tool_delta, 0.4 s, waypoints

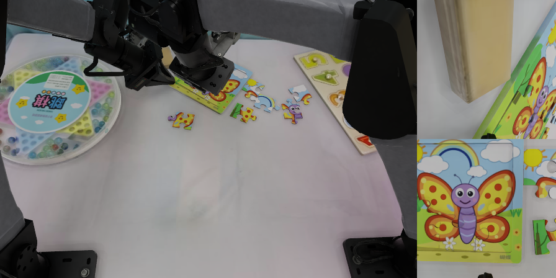R 15 460 401, 20 92 34, 84 3 -55, 0. L -74 516 461, 66 73 17, 71 -68 17, 0. Camera 533, 3 86 51, 100 -3 0

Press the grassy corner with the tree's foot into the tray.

R491501509497501500501 L499496501502500498500
